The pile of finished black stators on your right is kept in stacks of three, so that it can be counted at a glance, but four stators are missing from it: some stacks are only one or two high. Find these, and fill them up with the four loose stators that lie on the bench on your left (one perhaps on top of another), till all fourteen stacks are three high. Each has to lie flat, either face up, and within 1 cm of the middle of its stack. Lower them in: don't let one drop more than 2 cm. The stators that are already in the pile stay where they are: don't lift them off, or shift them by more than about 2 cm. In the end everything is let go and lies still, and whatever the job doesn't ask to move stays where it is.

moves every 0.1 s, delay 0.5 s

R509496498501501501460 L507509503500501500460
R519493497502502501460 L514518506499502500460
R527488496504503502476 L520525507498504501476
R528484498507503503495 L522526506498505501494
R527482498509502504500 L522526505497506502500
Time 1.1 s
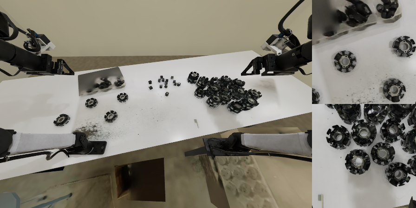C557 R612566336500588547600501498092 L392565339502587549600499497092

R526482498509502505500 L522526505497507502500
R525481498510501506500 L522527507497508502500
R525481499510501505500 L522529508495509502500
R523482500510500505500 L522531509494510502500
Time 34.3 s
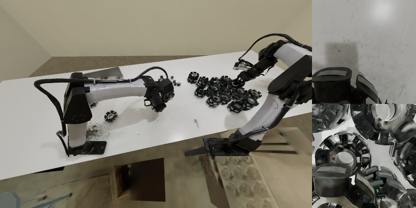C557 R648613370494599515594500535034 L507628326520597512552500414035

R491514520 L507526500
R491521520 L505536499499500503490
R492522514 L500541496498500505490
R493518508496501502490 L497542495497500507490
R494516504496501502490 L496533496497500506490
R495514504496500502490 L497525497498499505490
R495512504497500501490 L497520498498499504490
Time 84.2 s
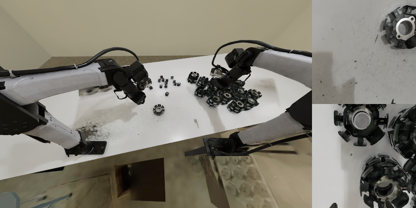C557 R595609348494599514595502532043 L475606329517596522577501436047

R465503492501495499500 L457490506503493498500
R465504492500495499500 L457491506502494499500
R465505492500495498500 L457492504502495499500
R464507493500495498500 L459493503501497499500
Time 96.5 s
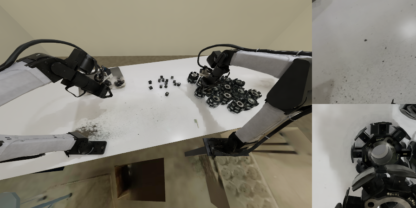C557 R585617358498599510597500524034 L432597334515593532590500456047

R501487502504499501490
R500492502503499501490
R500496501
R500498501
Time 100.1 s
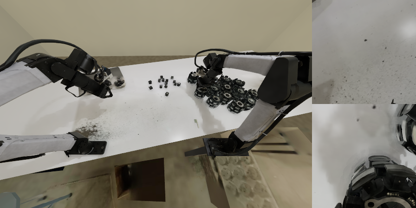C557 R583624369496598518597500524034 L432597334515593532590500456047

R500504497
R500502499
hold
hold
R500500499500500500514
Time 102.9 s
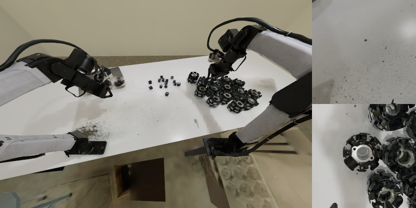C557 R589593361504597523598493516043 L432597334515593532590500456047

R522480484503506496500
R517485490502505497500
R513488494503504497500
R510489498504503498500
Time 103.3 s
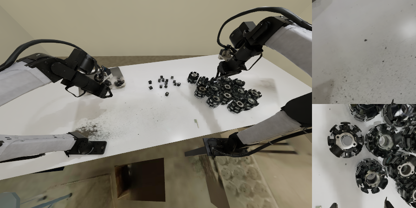C557 R596585354511596527599487507043 L432597334515593532590500456047

R509489498503502498500
R509489498503502498500
R509489498503502498500
R507490498503502498500
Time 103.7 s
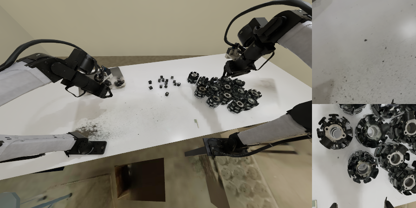C557 R600582350514595527599484503043 L432597334515593532590500456047

R504492498503501499500
R502496499
hold
hold
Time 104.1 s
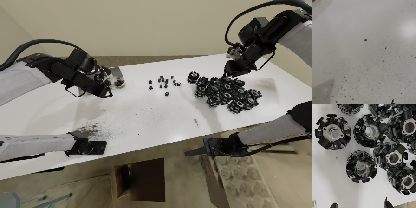C557 R601581349515595527599484502043 L432597334515593532590500456047

hold
hold
hold
hold
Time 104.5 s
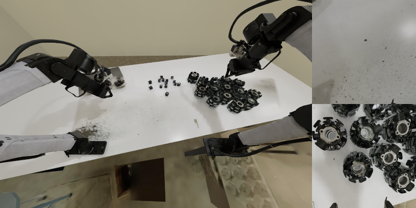C557 R603579349517594530598482500043 L432597334515593532590500456047

hold
hold
hold
hold
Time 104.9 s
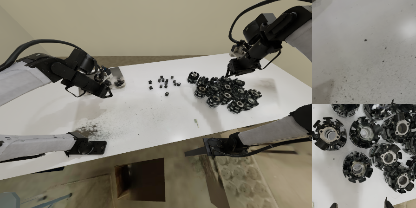C557 R603579349517594530598482500043 L432597334515593532590500456047

hold
hold
hold
hold
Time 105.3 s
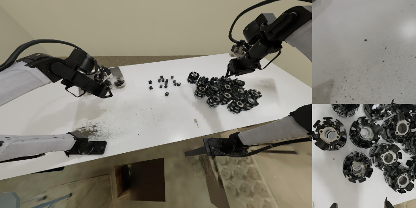C557 R603579349517594530598482500043 L432597334515593532590500456047

done
